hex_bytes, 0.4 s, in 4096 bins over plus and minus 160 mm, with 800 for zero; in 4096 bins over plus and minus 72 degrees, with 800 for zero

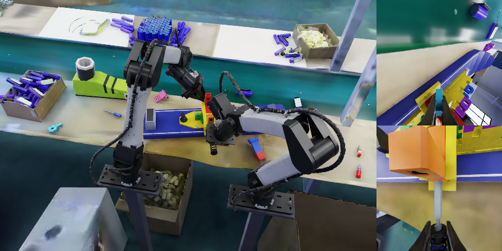R 88 916 751, -26 89 38, 97 25 6, 23. L 69 917 964, 68 70 -20, 72 -69 4, 9. Camera 970, 0 74 67, 100 0 0

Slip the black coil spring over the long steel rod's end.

8577F981580F802806FFF800800800800800800FFF
